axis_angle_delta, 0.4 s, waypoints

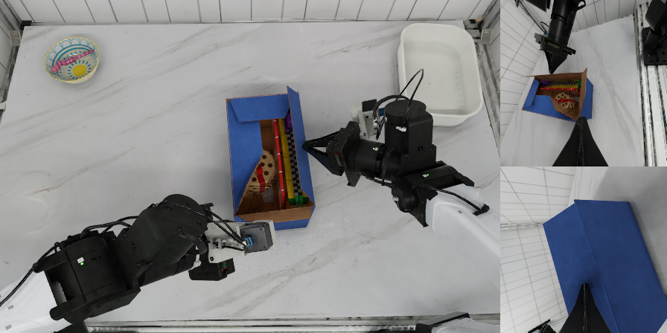R 336 -102 157, 44 77 -46, -27 -37 -89, 0. L 169 18 213, 40 -67 -63, -91 -19 -37, 0. Camera -7 6 846, 40 0 -91, -1 -100 0

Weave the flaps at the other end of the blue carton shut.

right position: 0.5 -0.8 2.6; rotation: 0.30 -0.94 0.12 3.5
left position: -0.2 -0.8 -3.9; rotation: -0.46 -0.72 -0.51 3.2
